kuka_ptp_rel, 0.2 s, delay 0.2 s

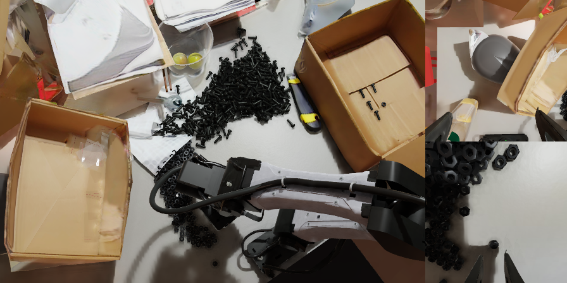R joints 39 62 29 -52 1 33, 122 -134 32, 8 5 -100, 11 -99 -4, 21. L joints 13 77 97 -86 7 12, 269 274 304, 43 -2 -90, -1 -100 2, 92. Camera -14 -18 932, 29 -19 -94, -55 -84 0

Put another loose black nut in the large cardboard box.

R: PTP_REL {A1 -0.34, A2 1.87, A3 0.20, A4 0.54, A5 -0.26, A6 -0.23}
R: GRIP(19.8)
L: GRIP(91.8)
